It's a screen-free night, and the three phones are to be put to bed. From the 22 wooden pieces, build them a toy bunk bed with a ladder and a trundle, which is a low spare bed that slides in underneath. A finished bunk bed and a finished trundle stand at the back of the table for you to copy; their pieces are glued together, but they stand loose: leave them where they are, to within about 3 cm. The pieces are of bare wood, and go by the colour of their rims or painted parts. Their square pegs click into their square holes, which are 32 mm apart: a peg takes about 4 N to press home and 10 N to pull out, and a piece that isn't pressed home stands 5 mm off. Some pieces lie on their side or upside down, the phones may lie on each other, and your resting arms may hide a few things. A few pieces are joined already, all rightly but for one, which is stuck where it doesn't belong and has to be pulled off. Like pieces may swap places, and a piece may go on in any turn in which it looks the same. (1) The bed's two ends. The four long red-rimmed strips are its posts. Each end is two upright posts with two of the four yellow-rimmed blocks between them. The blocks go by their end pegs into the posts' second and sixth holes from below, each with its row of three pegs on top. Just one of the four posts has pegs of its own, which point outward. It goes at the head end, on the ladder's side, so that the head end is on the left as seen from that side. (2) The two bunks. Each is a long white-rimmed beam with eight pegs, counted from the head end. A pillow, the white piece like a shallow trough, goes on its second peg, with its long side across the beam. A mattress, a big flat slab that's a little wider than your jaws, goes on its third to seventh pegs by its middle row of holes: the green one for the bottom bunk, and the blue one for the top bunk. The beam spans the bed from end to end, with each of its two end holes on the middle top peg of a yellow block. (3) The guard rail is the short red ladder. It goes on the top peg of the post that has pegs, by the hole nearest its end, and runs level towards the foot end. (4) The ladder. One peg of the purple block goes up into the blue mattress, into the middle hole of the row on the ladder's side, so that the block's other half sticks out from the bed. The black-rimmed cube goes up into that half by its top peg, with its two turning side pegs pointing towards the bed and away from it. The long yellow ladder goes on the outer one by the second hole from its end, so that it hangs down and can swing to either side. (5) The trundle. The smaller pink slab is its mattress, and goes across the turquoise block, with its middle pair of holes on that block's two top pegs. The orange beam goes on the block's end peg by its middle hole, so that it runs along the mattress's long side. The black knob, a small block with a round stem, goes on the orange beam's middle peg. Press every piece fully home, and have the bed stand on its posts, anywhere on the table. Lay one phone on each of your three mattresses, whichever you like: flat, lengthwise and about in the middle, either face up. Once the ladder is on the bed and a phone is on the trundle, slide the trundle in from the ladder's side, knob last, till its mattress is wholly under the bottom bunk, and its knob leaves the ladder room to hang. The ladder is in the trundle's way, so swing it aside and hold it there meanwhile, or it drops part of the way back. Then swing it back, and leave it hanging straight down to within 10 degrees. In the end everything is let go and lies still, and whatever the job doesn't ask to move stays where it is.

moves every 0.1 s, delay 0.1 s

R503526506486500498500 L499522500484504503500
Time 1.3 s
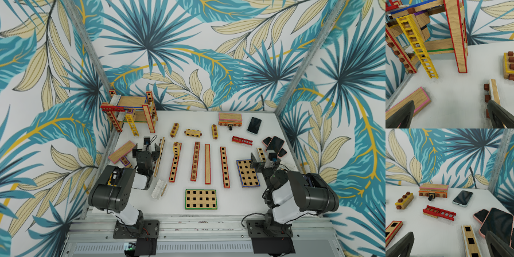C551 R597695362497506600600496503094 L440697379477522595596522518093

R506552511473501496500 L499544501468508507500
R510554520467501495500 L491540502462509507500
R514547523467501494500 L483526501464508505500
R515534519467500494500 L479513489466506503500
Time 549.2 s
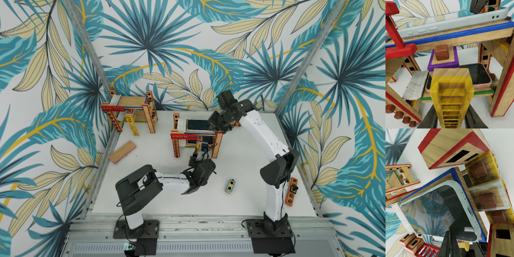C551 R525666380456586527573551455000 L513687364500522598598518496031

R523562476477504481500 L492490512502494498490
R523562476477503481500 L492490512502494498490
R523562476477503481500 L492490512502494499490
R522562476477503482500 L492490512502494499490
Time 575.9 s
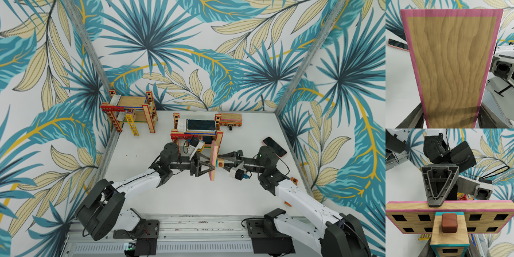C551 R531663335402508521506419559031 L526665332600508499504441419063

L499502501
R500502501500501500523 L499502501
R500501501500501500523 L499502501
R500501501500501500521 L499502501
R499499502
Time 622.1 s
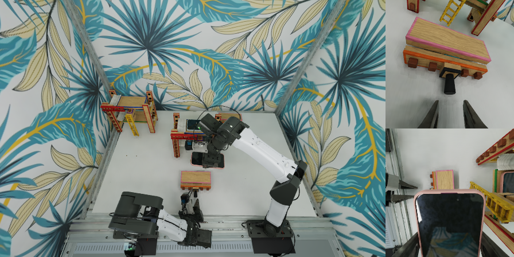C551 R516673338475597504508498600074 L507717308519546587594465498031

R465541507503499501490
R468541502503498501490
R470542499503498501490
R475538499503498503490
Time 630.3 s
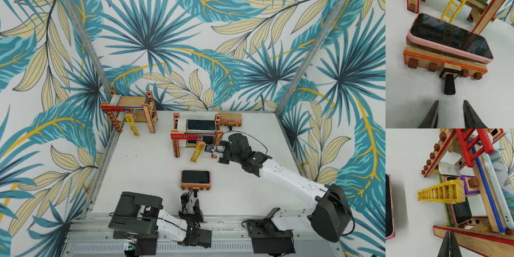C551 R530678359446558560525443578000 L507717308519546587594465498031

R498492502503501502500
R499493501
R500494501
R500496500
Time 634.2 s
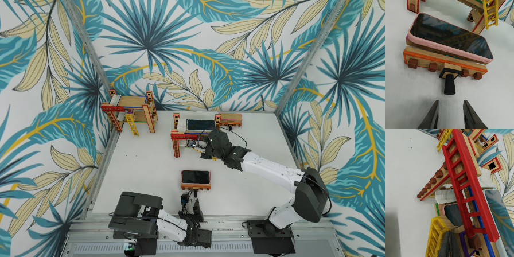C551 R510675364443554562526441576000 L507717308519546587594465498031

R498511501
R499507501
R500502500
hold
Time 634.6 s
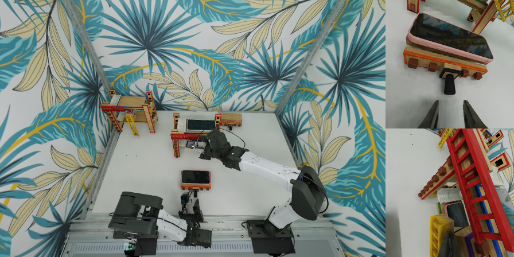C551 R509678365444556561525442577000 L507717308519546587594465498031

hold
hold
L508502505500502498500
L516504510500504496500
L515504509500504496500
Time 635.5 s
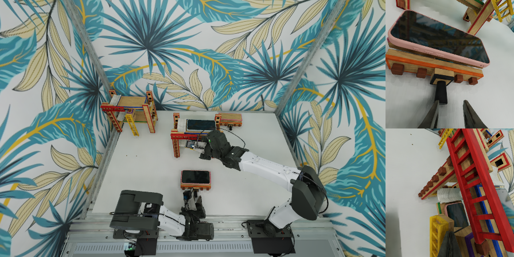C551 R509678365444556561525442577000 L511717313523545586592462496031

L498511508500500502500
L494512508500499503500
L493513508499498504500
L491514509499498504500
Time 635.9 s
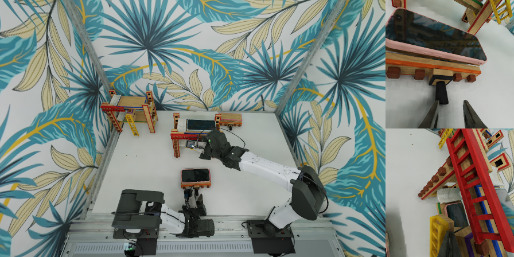C551 R509678365444556561525442577000 L511718315523545586592462496031

L491513508499498504500
L493511506500499503500
L496508503
L497507502
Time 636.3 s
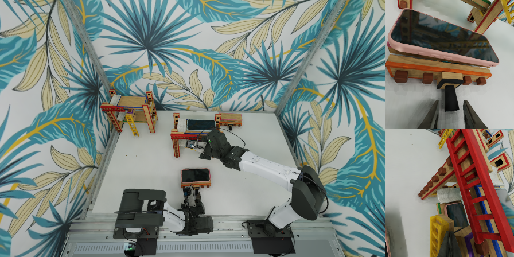C551 R509678365444556561525442577000 L509720317520546587593464497031

L498506502
L498506502
L497506501
L498506501
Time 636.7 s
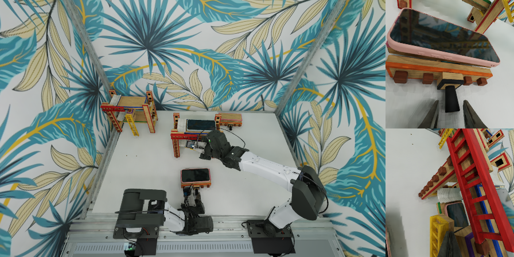C551 R509678365444556561525442577000 L509721317520545587594465497031

L499503500499500500469
L500502500499500500469
L499501500499500501483
L498501500500500501483
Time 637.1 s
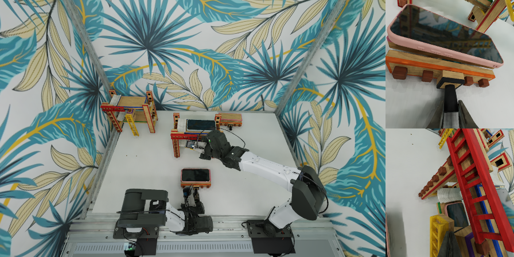C551 R509678365444556561525442577000 L509721317520545587593464497018

L499501500500500501483
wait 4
L506498507500504499490
L514495513500508497490
L510496519500508498490
L507495520500507498490
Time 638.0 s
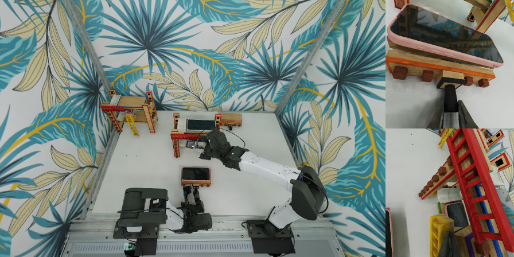C551 R509678365444556561525442577000 L509721321522545586593464495018

L506496520500506499490
L506496520500505499490
L506496520500504499490
L506497517500503499490
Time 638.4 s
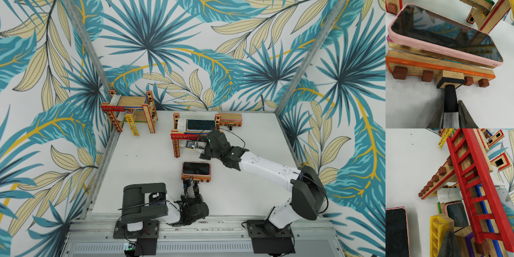C551 R509678365444556561525442577000 L509721328524546586593465493018

L507497513500503499490
L505498510
L504498509500501499490
L502499509
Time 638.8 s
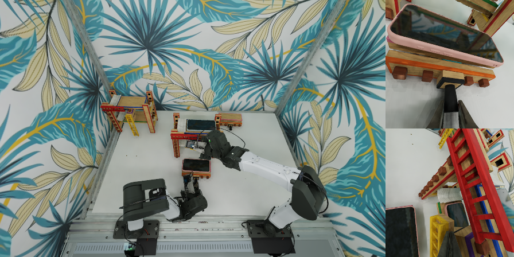C551 R509678365444556561525442577000 L509721332525546585593465492018

L501499509501499499490
L500500509
L500500508
L500499506
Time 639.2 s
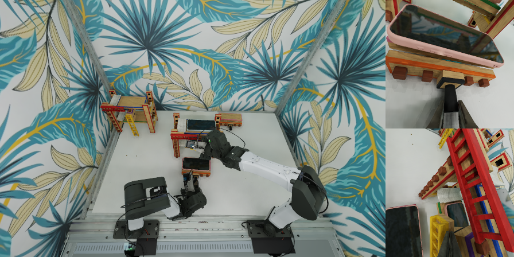C551 R509678365444556561525442577000 L509721334524546586593465492018

L501499504
L501499502
hold
hold
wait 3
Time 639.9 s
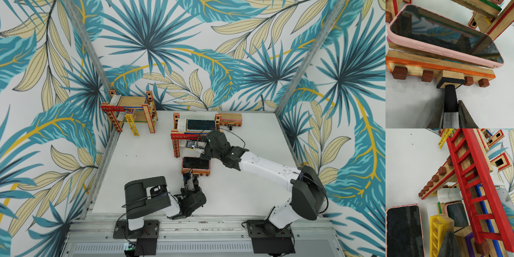C551 R509678365444556561525442577000 L509721335524546586593465492018

hold
hold
L504499508500501499490
L507498514500503499490
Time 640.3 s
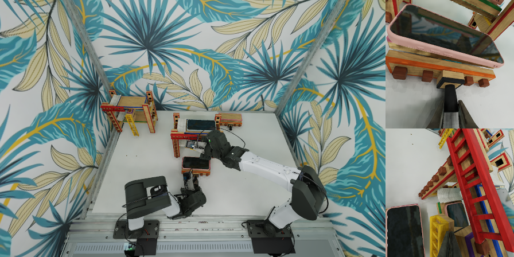C551 R509678365444556561525442577000 L509721335524546586593465492018

L507498520
L507498521
L506498521500502500490
L506499520
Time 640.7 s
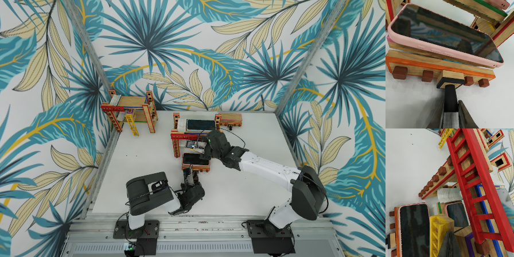C551 R509678365444556561525442577000 L509721342524546586593464493018

L506499520
L506499521
L505499521
L505499521
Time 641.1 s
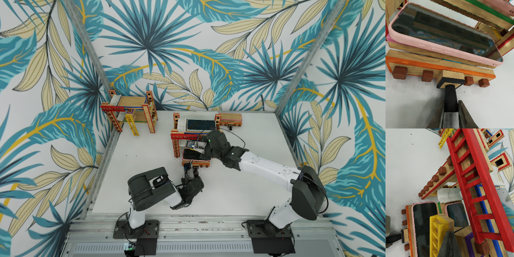C551 R509678365444556561525442577000 L509721349524546586593464493018

L505499521
L505499521500502501490
L505500521
L505500521
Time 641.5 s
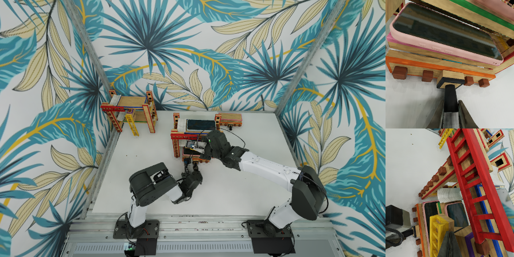C551 R509678365444556561525442577000 L510721356524546586593464493018

L505500520
L505500517
L505500514
L504500511
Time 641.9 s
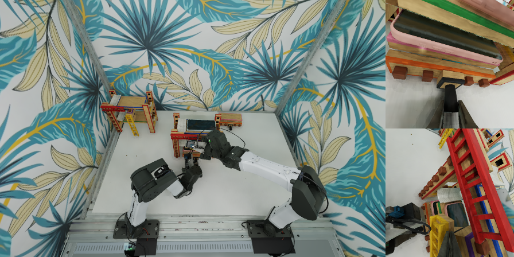C551 R509678365444556561525442577000 L510721363524546586593464493018

L503499510500501501490
L503499509500500500490
L502499509
L502498510500499500490
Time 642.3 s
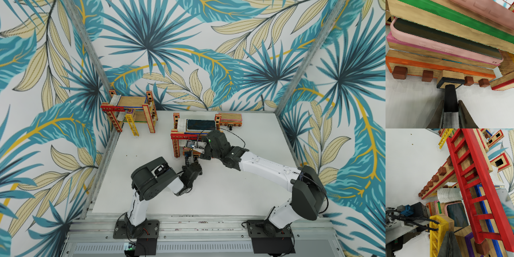C551 R509678365444556561525442577000 L510721365524546586593465493018

L502499508
L502499506
L502498503
L502499502
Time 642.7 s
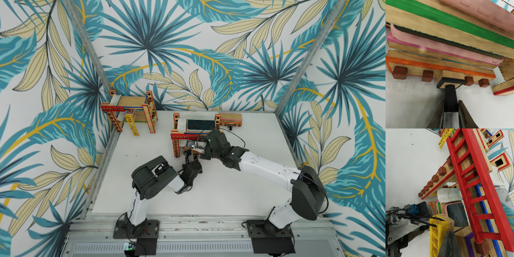C551 R509678365444556561525442577000 L510721367523546586593465494018

L502499502
L502499502
L502499501
L501499501
hold
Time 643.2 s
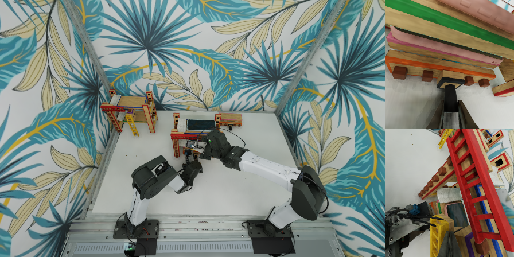C551 R509678365444556561525442577000 L510721367523546586593465494018

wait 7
L501499500501500499514
L501499500501500499513
L501499500501500499512
L501497500
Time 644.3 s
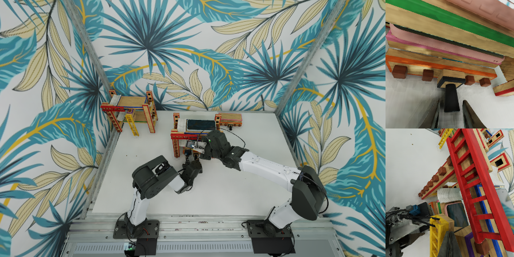C551 R509678365444556561525442577000 L510722367523546586594465494029

L501497500
L501497500
L501497500
L501497500
L501498500
L500498500
hold
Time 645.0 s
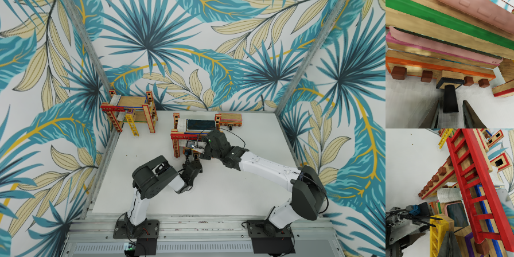C551 R509678365444556561525442577000 L511721368523546586593465493030

hold
hold
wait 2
L496499492499499501500
L494497486
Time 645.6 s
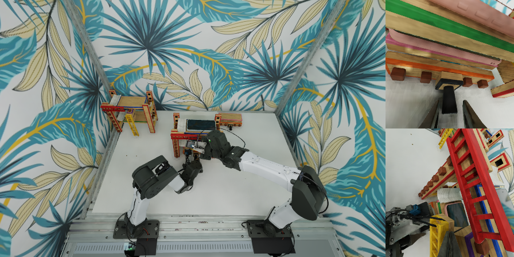C551 R509678365444556561525442577000 L510721367523546586593465493030

L494495488
L496491487
L497490487499499500500
L497490486
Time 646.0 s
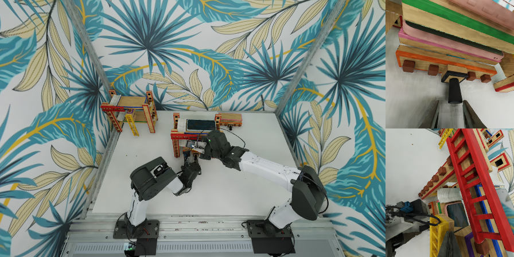C551 R509678365444556561525442577000 L508721364522546586594465495030

L499491490
L499490488
L499488485501501500500
L500489486
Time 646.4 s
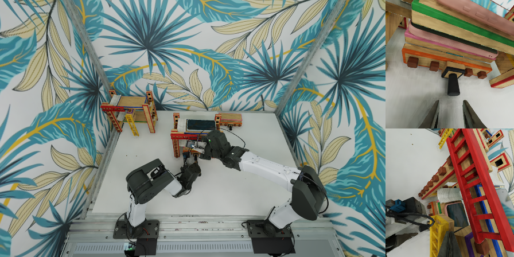C551 R509678365444556561525442577000 L508719361522546586594465495030

L500491492
L501494497
L500495498
L500495498
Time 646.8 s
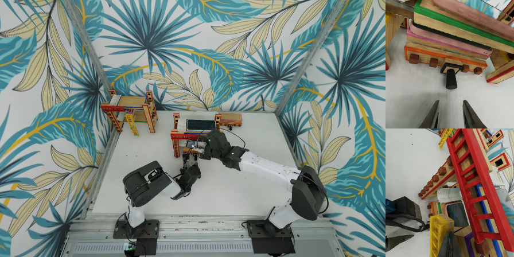C551 R509678365444556561525442577000 L507718359523546586593465494030

L501495498
L501495498
L501497499
hold
hold
